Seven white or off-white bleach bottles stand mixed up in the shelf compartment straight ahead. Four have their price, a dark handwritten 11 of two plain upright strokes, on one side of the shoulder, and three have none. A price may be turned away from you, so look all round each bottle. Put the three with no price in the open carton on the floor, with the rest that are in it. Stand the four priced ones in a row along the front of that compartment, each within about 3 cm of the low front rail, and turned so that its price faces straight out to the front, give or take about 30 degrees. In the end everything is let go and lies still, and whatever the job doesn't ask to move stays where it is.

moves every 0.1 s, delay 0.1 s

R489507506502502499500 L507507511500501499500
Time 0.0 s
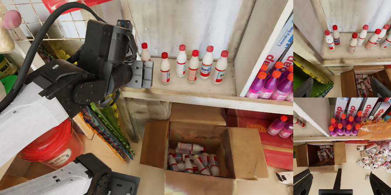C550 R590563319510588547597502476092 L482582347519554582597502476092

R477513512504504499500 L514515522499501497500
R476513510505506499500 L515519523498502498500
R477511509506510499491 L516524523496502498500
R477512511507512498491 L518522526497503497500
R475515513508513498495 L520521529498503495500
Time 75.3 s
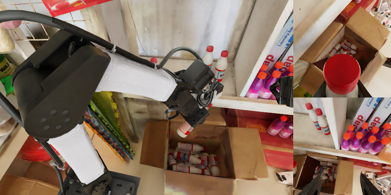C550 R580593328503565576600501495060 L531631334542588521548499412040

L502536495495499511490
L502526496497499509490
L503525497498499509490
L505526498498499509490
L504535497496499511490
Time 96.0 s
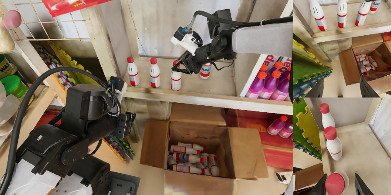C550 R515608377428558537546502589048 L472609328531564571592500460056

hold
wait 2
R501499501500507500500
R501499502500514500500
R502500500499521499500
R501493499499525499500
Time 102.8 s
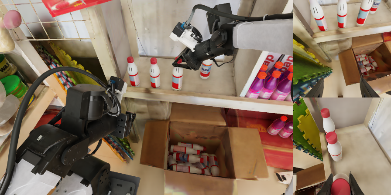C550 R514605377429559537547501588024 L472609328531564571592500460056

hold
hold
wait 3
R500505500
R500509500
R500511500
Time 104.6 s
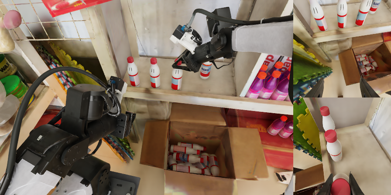C550 R514607378427558537546501589024 L472609328531564571592500460056

hold
R500501500500500500514
R500500500500500500506
hold
hold
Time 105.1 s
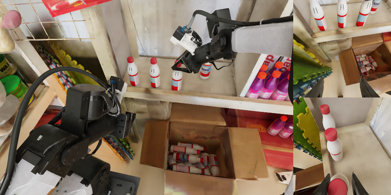C550 R514608377427558537546502589031 L472609328531564571592500460056

hold
hold
hold
R500501500500500500524
R500501500500500500524
R500501500500500500512
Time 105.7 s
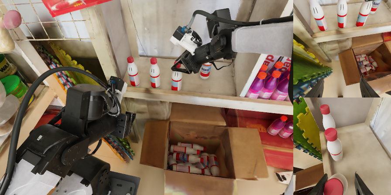C550 R514608377427558537546502589047 L472609328531564571592500460056

hold
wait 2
R507496496
R513490493
R522482489
R526471487502501500500
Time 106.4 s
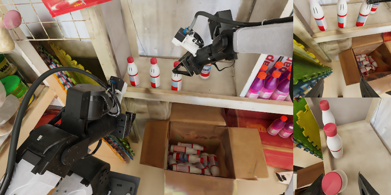C550 R517610376428560535547504588053 L472609328531564571592500460056

R525463488504504499500
R522461490505507498500
R518471493502513495500
R517483497498519493500
R518491501495524491500
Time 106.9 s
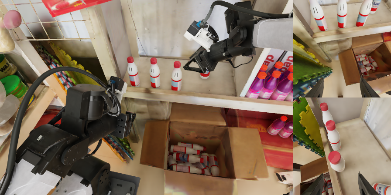C550 R526603372432562540553503585053 L472609328531564571592500460056

R519493504495527491500
R522493506495528491500
R526493508495529491500
R534494512494530492500
R538495514494530492500
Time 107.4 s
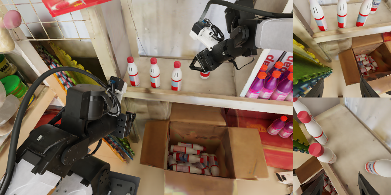C550 R534605373453573550576504565053 L472609328531564571592500460056

R528489514498522494500
R526488519499519495500
R527493520498517496500
R528496521498516496500
R525497518498514496500
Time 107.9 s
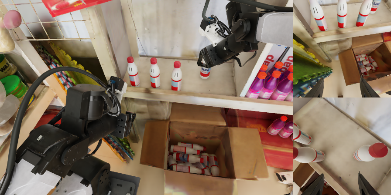C550 R542606377470579553589503546053 L472609328531564571592500460056

R519495515500511497500
R516492514501510497500
R515492512501509497500
R515493513500509497500
R514493512500508498500
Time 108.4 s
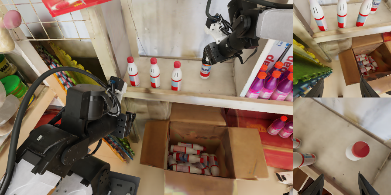C550 R547607380476581553593503538053 L472609328531564571592500460056

R514494512500508498500
R514493511501508498500
R512492510501507498500
R510492508501505498500
R508492507502504498500
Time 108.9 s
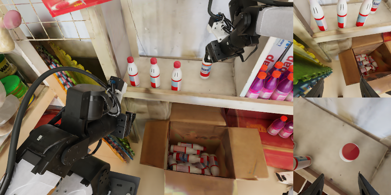C550 R550608382479582553594503533053 L472609328531564571592500460056

R507492506502504498500
R506492506502504498500
R506492506502504498500
R505493505502503498500
R504496503
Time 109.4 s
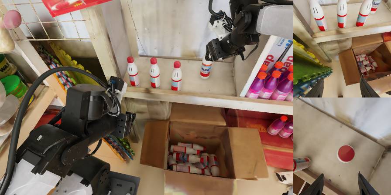C550 R551607384481582554595502531053 L472609328531564571592500460056

R502498501
hold
hold
hold
hold
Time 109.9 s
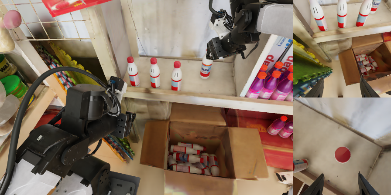C550 R552606384483582555596501529053 L472609328531564571592500460056

R498512508
R497524516
R496532520
R495533518
R494524516
R493517515
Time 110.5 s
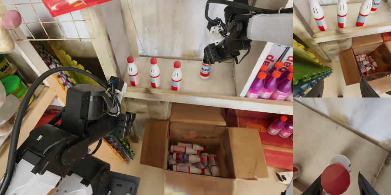C550 R551616390483583554596501529053 L472609328531564571592500460056

R494512511
R495509508
R495505505
R495502504
R495501503
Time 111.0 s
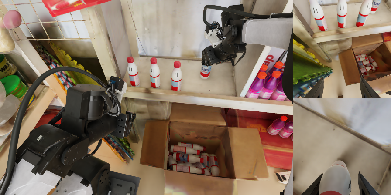C550 R551621394483582554596501528053 L472609328531564571592500460056

R495501502
R495501502500499500493
R495501501500499500493
R496501500500499500486
R498502499500500500486
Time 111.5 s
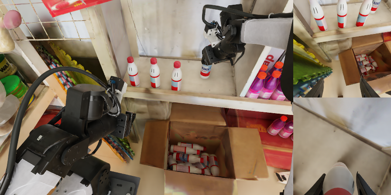C550 R551620394483582555596501529044 L472609328531564571592500460056

R500502499500500500486
R500502499499500500486
R499502498499500500493
R499501498499500500493
R500493498499500500493
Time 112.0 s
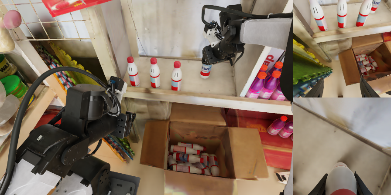C550 R550620395483582555596501529040 L472609328531564571592500460056

R500485498
R499476499
R499468501502502500490
R496468499504507500490
R495471495505512500490
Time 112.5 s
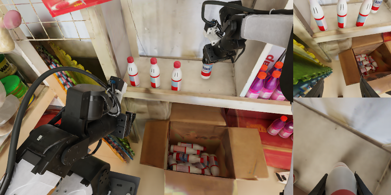C550 R550619393484584551596501528040 L472609328531564571592500460056

R494473488505518500490
R495474483505523500490
R497475481505526500490
R498478481505528500490
R500480481505529500490
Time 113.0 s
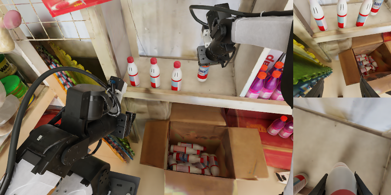C550 R545617387496585553600500507040 L472609328531564571592500460056

R501480481506530500490
R502480481506531500490
R503480479506531500490
R503480480506531500490
R503480481506529499490
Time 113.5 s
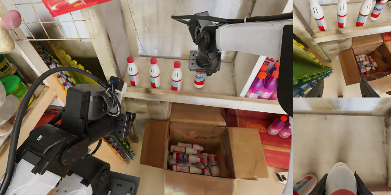C550 R541618379515585550597497475040 L472609328531564571592500460056

R505478488507523499490
R505478495509519500490
R505480498509516500490
R504482497507514500490
R503484497506511499490
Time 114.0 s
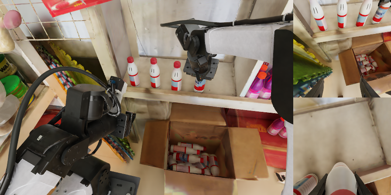C550 R540619373527585546589496454040 L472609328531564571592500460056

R503486500506508499490
R504489503506506499490
R505492502505505499490
R504493502504504499490
R504493501503503498490
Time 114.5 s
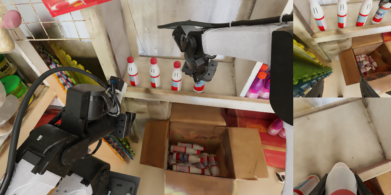C550 R540618372531584545584498446040 L472609328531564571592500460056

R504494500502502498490
R504494500502502498490
R505494500502501498490
R505494500502501498490
R504494500
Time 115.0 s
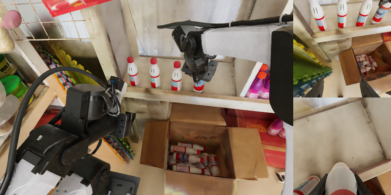C550 R540618372532583546583499445040 L472609328531564571592500460056

R503495500
R502495500
R501496500
R501496500
R501497499
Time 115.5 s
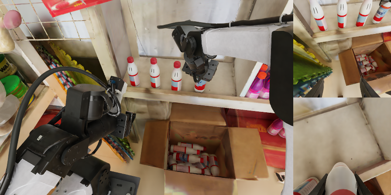C550 R541618372533582546583498444040 L472609328531564571592500460056

R500496499
R500496500
R500495501
R500496501
R500498500
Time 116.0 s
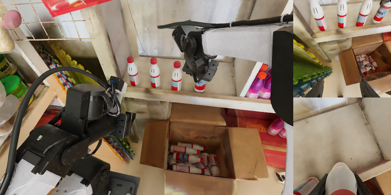C550 R541617372533582546583498444040 L472609328531564571592500460056

hold
hold
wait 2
R500504500
R500507500
R500509500
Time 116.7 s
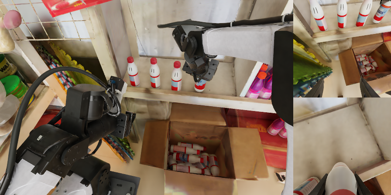C550 R541617372533582547583499444040 L472609328531564571592500460056

R500510499
R501510499
R501511498
R500509499
R500508499
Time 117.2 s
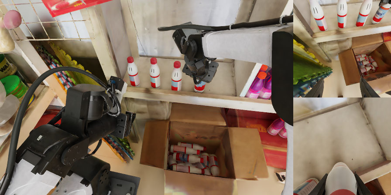C550 R541619372533582548583500444040 L472609328531564571592500460056

R500507499
R500508499
R500507499
R501507499
R501507499
R500507499498500499525
R500506500499500499525
R500505500499500499515
R500505500
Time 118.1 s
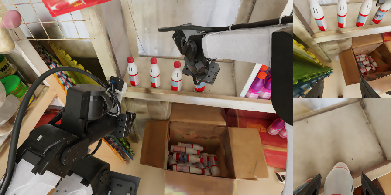C550 R541619372533581548583500444063 L472609328531564571592500460056

R500505500
R500505499
R500504500499494500500
R499502500499488500500
R499501498498481500500
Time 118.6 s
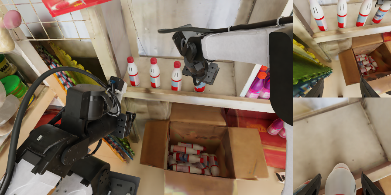C550 R541620373533581548583499445063 L472609328531564571592500460056

R497496497498476501500
R497489498499474502500
R496484500500472502500
R494485499501471503500
R493487498500471503500
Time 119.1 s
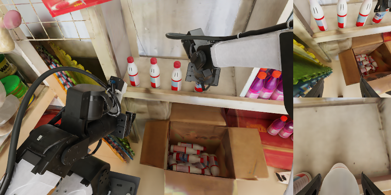C550 R541624373522582553594497467063 L472609328531564571592500460056

R492488498500471503500
R491487499500470503500
R491487498501470503500
R491486498502470503500
R490485498502470504500
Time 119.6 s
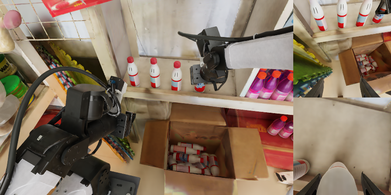C550 R542624373503583555600496501063 L472609328531564571592500460056

R489485499502469504500
R489484499502469504500
R489484499503469505500
R488483500503469505500
R487481501504470505500
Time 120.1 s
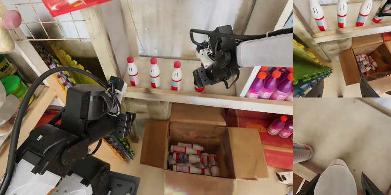C550 R542625371485585550594498533063 L472609328531564571592500460056

R487481503504473505500
R488484504504477505500
R489488504504484505500
R490491503503490505500
R491492502502493505500
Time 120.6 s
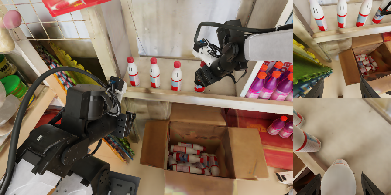C550 R540622371472584546584498555063 L472609328531564571592500460056

R493492502501495505500
R494492503501496505500
R495493502501498504500
R496495501501499503500
R498497500
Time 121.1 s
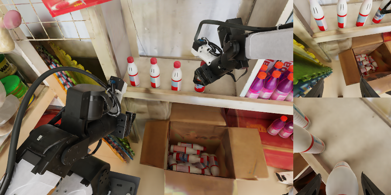C550 R539621372467583546581500558063 L472609328531564571592500460056

R499498501
R500498501
R501498501
R501498501
R501498501
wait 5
R501499501500500500493
R501499501500500500493
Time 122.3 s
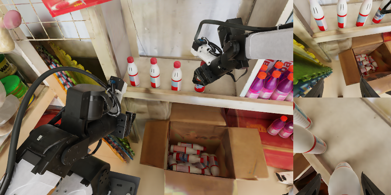C550 R538621372466582546581501559062 L472609328531564571592500460056

R500499501500500500486
R500501499500500500486
R499501499499500500486
R499501499499500500486
R500501499500500500486
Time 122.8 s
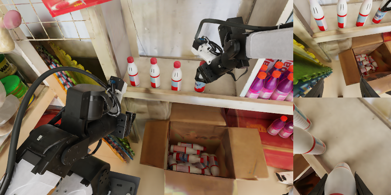C550 R538620372466582546581501559041 L472609328531564571592500460056

R500501499500500500486
R499501499499500500493
R500501499499500500493
R500494499500501500493
R500487499500503500490
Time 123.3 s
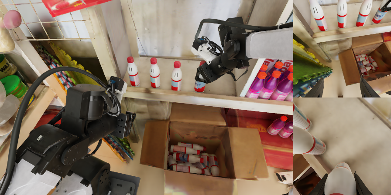C550 R538620372466582546581501559040 L472609328531564571592500460056

R500484500500509500490
R501482502501514500490
R502482503502521499490
R501484502503525499490
R502487501503528499490
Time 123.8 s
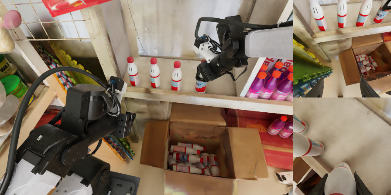C550 R539619372472583548588502547040 L472609328531564571592500460056

R505493498502530499490
R507496497501531499490
R508495498501532499490
R508494499502532499490
R509493499502532498490
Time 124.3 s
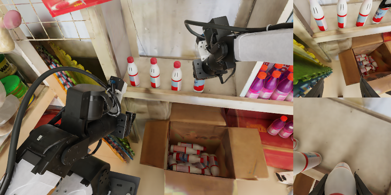C550 R538618373490583554599502515040 L472609328531564571592500460056

R509493500503532498490
R508491503504533498490
R508493505504533498490
R508498505503533498490
R508500504503532498490
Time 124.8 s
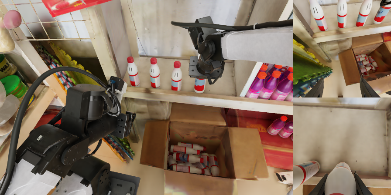C550 R539617371511584553598500479040 L472609328531564571592500460056

R508499504504532497490
R506497505505527497490
R506497505506523497490
R506497504505516497490
R505497503504510497490
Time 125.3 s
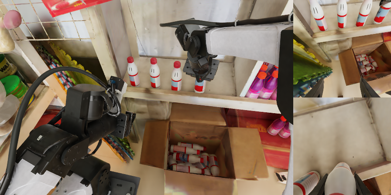C550 R540617371527584546587499450040 L472609328531564571592500460056

R504498503503506496490
R503499502502503496490
R503499502502502496490
R502500501501501496490
R502500501501501496490
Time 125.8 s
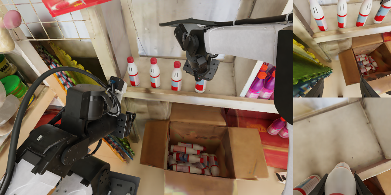C550 R541617372531583546583500445040 L472609328531564571592500460056

hold
hold
hold
hold
hold
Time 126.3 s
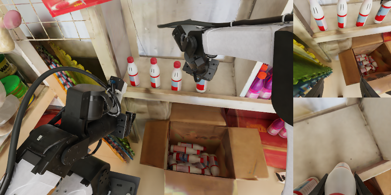C550 R541617372534582547583498444040 L472609328531564571592500460056

hold
R499504500
R499508500
R500511500
R500513498
R501514495
R502514494
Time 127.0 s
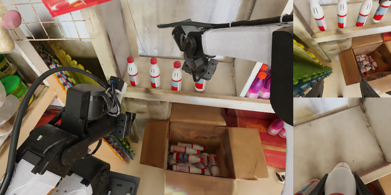C550 R541617374533581549583500444040 L472609328531564571592500460056

R502513493
R502512494
R502511494
R502511494
R502510494
